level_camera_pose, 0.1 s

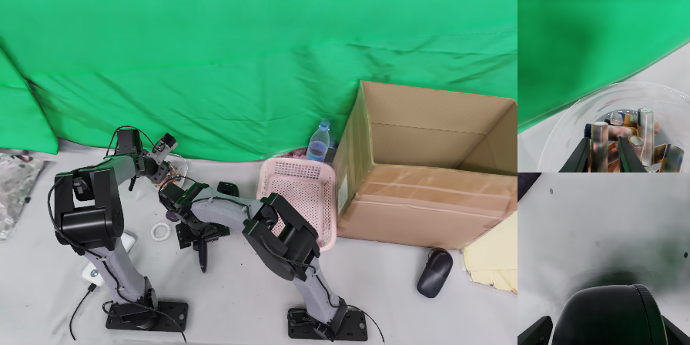R -136 847 330, -2 100 7, 95 0 30, 91. L -286 829 562, 26 80 55, 80 14 -58, 27. Camera 877, 2 84 55, 100 -2 0
R466712333498600507595500530091 L428707390526580555580514442027

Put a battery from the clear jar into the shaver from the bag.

R466712333498600507595500530092 L428707391524579556581515443026
